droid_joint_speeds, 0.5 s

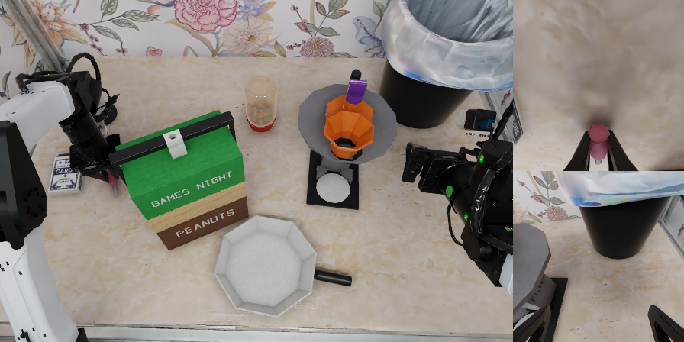R joints 0 69 33 10 1 6, 372 -305 157, 89 -1 -45, -6 -99 -10, 95. L joints 6 128 99 -68 1 -13, 393 346 20, -11 -3 -99, 34 -94 -1, 17. Camera 3 -1 710, 51 3 -86, 3 -100 -2

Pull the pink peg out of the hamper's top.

[0.00, 0.00, 0.00, 0.00, 0.00, 0.00, 0.00, 0.00, 0.00, 0.00, 0.00, 0.01, 0.01, 0.88]
